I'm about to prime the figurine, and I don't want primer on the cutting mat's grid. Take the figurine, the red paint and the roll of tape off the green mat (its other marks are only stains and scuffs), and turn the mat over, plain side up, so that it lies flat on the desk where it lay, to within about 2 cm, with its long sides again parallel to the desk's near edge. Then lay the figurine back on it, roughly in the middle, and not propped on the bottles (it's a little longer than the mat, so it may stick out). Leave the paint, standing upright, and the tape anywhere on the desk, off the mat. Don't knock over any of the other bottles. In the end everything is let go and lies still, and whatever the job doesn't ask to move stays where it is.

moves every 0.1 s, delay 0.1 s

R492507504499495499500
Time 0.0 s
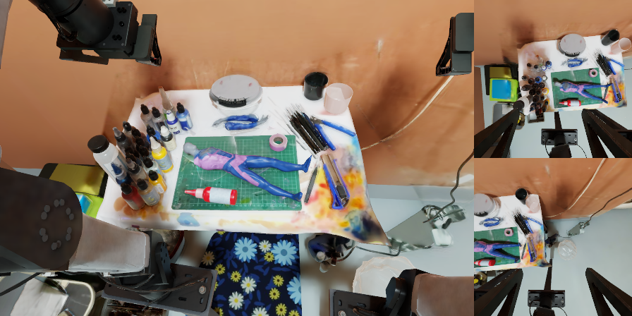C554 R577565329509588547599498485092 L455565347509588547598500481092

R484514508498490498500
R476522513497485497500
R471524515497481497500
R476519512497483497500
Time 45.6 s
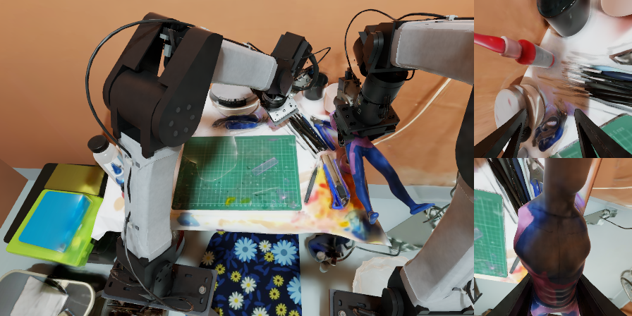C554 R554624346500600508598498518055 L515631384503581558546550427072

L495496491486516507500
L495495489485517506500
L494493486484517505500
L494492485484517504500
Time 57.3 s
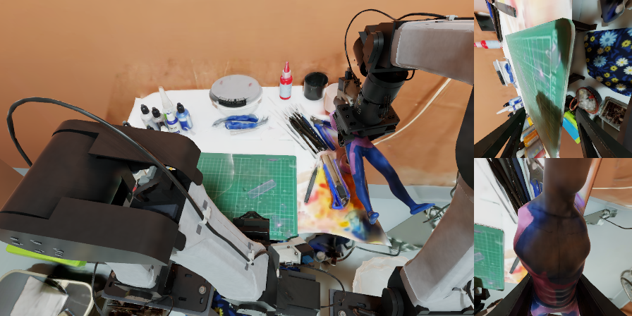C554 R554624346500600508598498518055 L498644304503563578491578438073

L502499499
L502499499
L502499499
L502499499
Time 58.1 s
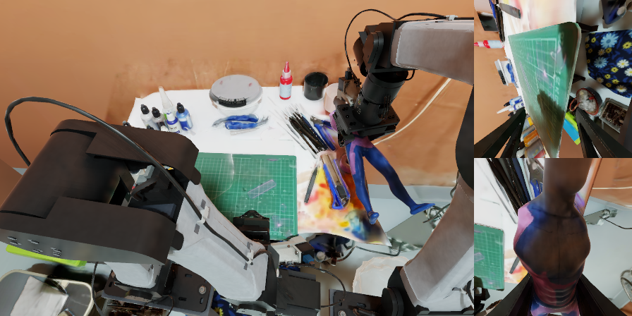C554 R554624346500600508598498518055 L498644304504562578493578438073

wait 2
L502500499499504499490
L502500499499507499490
L498501500500507502460
L491503501501505506460
L491504502501503506460
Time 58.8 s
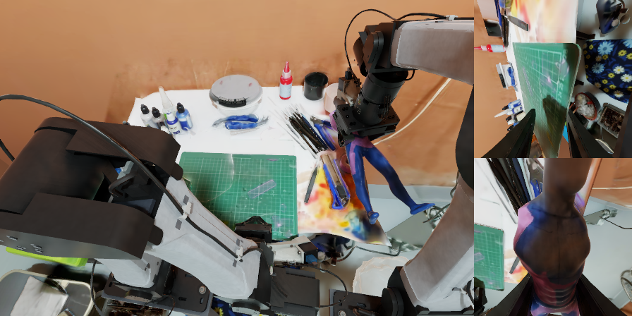C554 R554624346500600508598498518055 L500643303510563577495578438036

L492503502501502505473
L492503501501502505484
L491507499498501504485
L491508498497501504486
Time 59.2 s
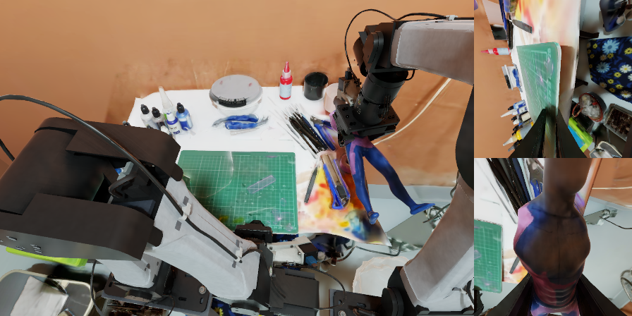C554 R554624346500600508598498518055 L501641304511559580492581441015

L492508498496500504486
L497495498496500503490
L501483499496500503490
L507467503496500502490
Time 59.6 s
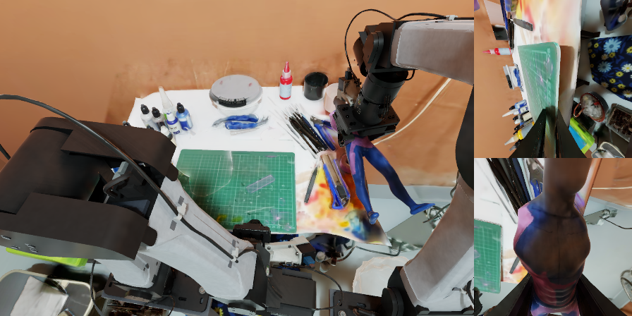C554 R554624346500600508598498518055 L499640305511559580491581442014

L513457507496500501490
L515450513497501500488
L517446519499502500490
L517446520498502500491
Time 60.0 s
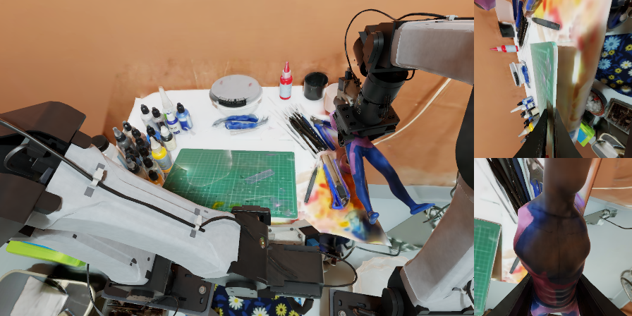C554 R554624346500600508598498518055 L500627308508562578491578439009

L517446519496503501493
L517451509489503501494
L516456499483503501500
L516461490478503500500
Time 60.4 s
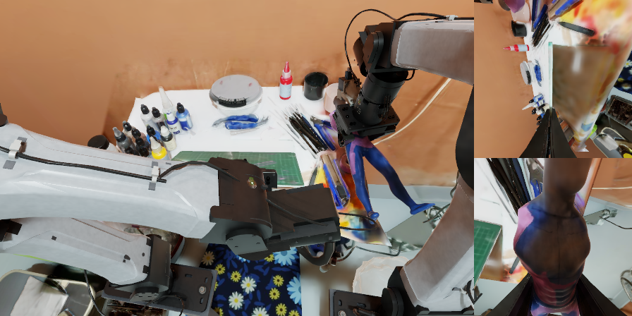C554 R554624346500600508598498518055 L502611314505566575492575434003

L515463487476503500500
L514466489476502500500
L513468493477501500498
L511470499478501499498
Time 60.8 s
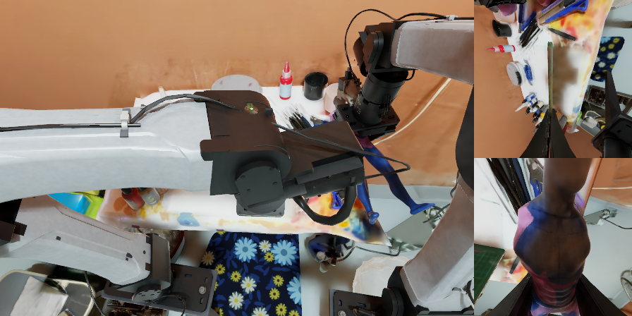C554 R554624346500600508598498518055 L504601310502585553491553416003

L509471502478502499498
L506473505479502499498
L505475508480502498498
L503480511483503498498
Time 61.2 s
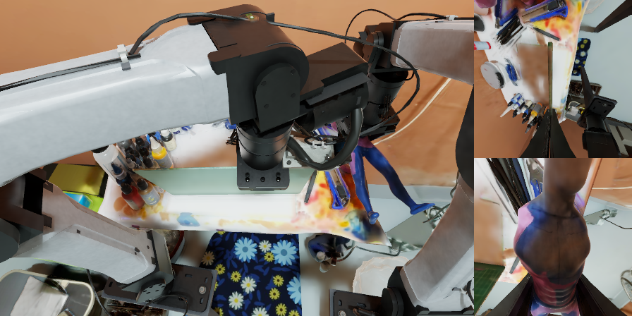C554 R554624346500600508598498518055 L503594308500597526495526404003

L502485512486504498498
L500488511489505499498
L499491511493505499498
L499493511496504498498
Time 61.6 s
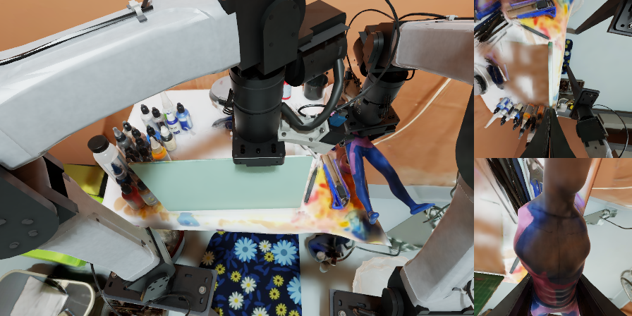C554 R554624346500600508598498518055 L502591310500600506496506400003

L498494510497503499498
L498496509498503500498
L499497508
L500498507
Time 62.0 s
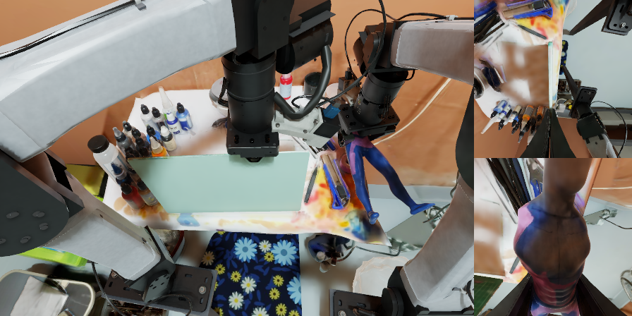C554 R554624346500600508598498518055 L501591311502600500494501400003

L500498507
L500498507
L500498507
L500498507
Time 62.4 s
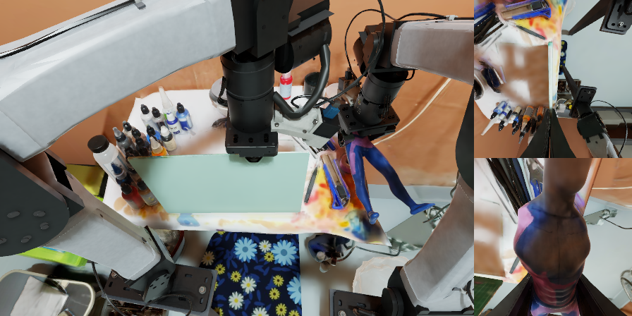C554 R554624346500600508598498518055 L501591311502600500493500400003

L500498507
L499498506
L499497505
L499497504
